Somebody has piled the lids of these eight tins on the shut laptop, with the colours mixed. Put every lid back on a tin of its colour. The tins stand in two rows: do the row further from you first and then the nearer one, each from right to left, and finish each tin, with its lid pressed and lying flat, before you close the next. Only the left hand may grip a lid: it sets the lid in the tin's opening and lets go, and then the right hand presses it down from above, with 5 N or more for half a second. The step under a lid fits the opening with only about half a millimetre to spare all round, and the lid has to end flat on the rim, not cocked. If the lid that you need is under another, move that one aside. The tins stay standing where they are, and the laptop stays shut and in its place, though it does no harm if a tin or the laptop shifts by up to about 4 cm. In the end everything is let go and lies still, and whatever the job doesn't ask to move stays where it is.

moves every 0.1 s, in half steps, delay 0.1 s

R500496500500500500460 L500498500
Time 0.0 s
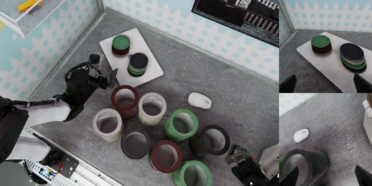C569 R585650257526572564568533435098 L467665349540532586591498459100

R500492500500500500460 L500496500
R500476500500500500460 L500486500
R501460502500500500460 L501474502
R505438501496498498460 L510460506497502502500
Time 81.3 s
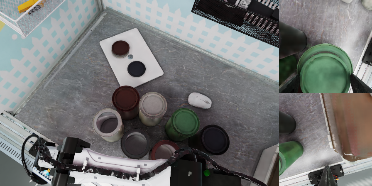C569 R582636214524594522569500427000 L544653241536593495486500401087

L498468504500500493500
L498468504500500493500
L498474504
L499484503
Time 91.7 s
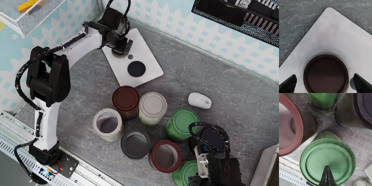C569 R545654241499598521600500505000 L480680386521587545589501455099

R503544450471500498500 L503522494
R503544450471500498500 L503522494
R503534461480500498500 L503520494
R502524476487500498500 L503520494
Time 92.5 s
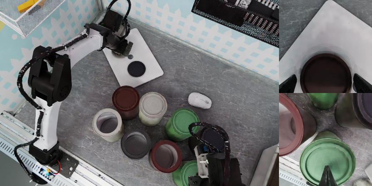C569 R545654241499598521600500505000 L479683385521588543589501455099

R500508493
R500508493
R500508493
R500508493
R500508493
R500508493
R500508493
R500508493
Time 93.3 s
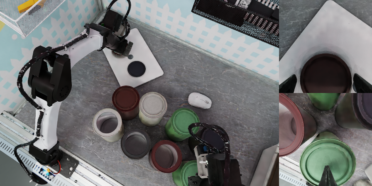C569 R545654241499598522600499506000 L479683385521588543590501455099

R500508493
R500508493
R500508493
R501498497498500501500
R500488500500500500500
R500484500 L500496500
R500480500
R500460500
R501442502
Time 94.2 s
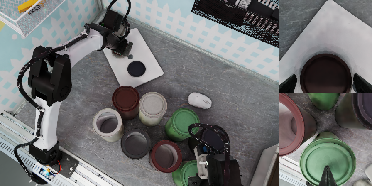C569 R545654241500598521600499506000 L479683385521588543589501455099

R505424504505502501500
R508416502507504500500
R516428491509508499500
R523440484509512499500
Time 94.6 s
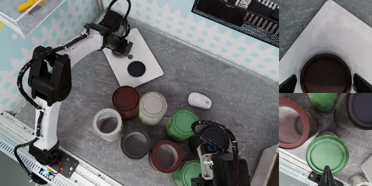C569 R545644241499597523600499506000 L479683385521588543590501455099

R533456477510518501500 L500498500500500500495
R539458475516522500500 L500498500500500500495
R538458478519522501500 L500496500500500500494
R534464478518520499500 L500498500500500500494
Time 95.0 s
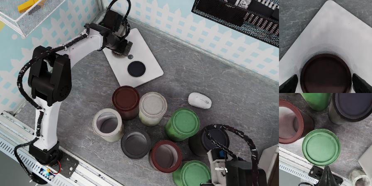C569 R550640237502597526600499497000 L479683385521588543590501455093

R529476483513516499500 L500496500500500500494
R523482487511514498500 L500494500500500500494
R517486493509510499500 L499474498500500500494
R512484497507506500500 L498456497500500500494
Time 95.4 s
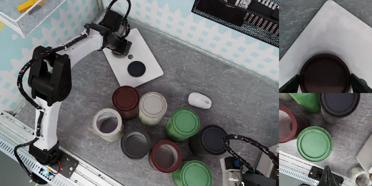C569 R553639234504596529600499491000 L479683385521588543590501455088

R509486499507504500500 L499414482500502500495
R505486501506504499500 L503374473502506499507
R504486502506502499500 L511340447503512498500
R504484502506502499500 L518318427506518499500
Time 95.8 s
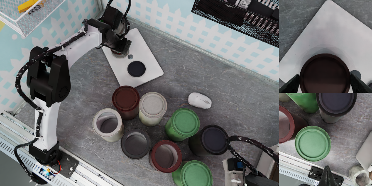C569 R554639234504595529599499489000 L479673382520589541589501455087

R504486502507502500500 L526332397503524498500
R502486503506502499500 L531356378500530500500
R502488503 L535400357497536502500
R503490505 L538432346494540506500
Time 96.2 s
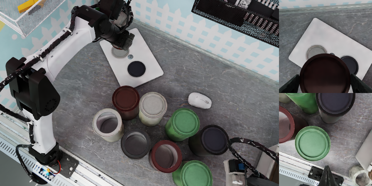C569 R554638234505595531599499488000 L486648367527587541583501444087

R502492503 L540466338492542507500
R502496503 L541484340494542506500
L541494343496542505500
L542494349497542502500
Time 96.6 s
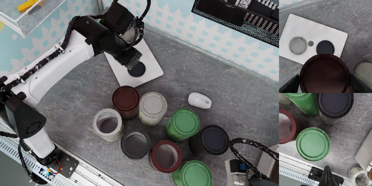C569 R554637234505595532599499488000 L493644344532589533570501429087

L544490352498542501500
L545490354498542501500
L544492352498540501500
L542494353499540503500
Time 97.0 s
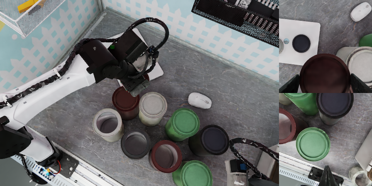C569 R554637234505595532599499488000 L502644316538590522549501413087

L540494354499538503500
L538494358499536503500
L536496359499534503500
L534498363500534504500
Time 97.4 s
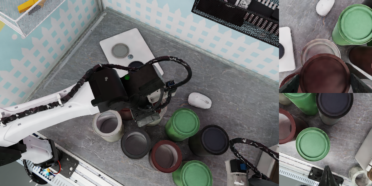C569 R555637234505595532599499488000 L511643294541590513529500404087

L533500365500532504500
L536500371502530503500
L536506391502526503500
L537516409502522503500
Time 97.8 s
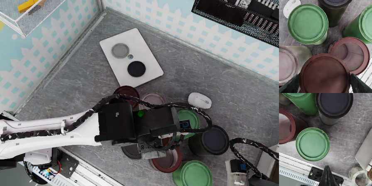C569 R555637234505595532599499488000 L517643269542591503508500400087

L527524443502514503500
L521524465504508502500
L518516487
L515516498
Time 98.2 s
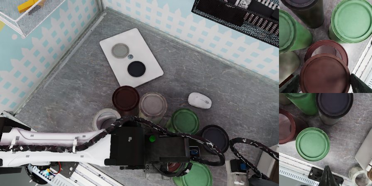C569 R555637234505595532599499488000 L520647258539592499498500400087

L513516502
L508518502
L505518501
L504516502
